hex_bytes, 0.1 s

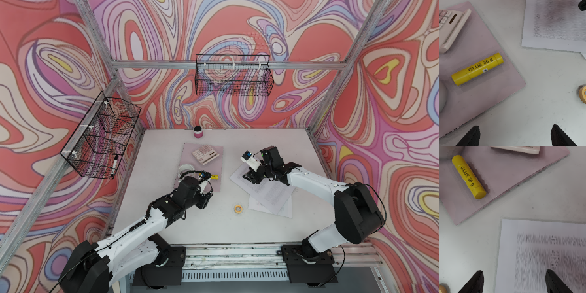R 144 757 452, -54 75 39, 61 2 79, 56. L -59 750 352, 43 67 60, 82 -1 -58, 64. Camera 873, 1 78 63, 100 -1 0

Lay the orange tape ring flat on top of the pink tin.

7E083D7B67B28068526C47F487C8387BC80F83555A
